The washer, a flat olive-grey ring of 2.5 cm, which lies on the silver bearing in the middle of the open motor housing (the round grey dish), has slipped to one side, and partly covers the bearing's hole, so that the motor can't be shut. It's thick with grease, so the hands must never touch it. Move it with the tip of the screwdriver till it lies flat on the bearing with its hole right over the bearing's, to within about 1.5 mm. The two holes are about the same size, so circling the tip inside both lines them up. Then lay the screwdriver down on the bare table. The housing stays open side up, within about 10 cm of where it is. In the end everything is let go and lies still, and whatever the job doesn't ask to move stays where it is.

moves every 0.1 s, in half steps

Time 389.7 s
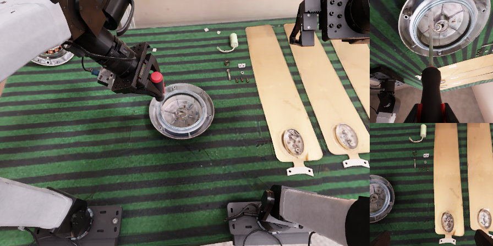C563 R562570333499586551600499503095 L488600326558582498521487597028

L550458541507496480490
L548458542510496481490
L547458543512496480490
L542454543518498479490
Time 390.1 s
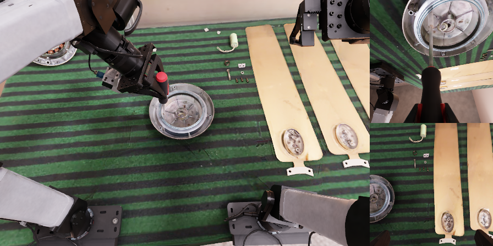C563 R562570333499586551600499503095 L490602327557582493519495598028

L539452542521498479490
L538450543524500477490
L538448543525500479490
L538450543525500479490
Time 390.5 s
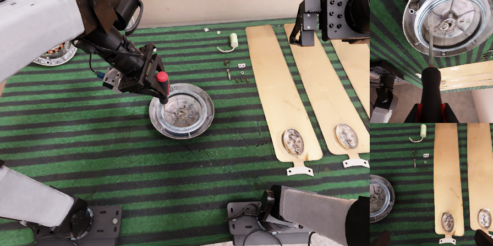C563 R562570333499586551600499503095 L490601327558581493519496598028

L536450544525500479490
L534458541523500480490
L525468536523500483490
L519478530519500489490
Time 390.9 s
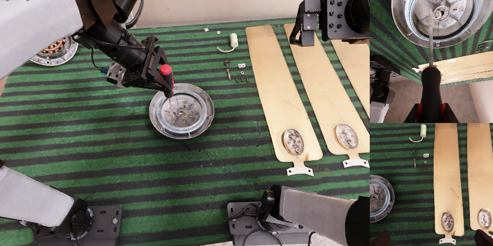C563 R562570333499586551600499503095 L493598329562578496518491598028

L514482524517500493490
L509486520513500495490
L504488516511500496490
L500492509508500498490
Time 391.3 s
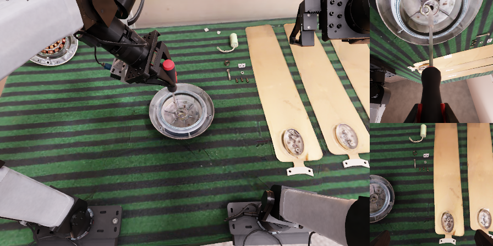C563 R562570333499586551600499503095 L494596331564577500518486597028

L499494503
L497496499
L496498497
hold
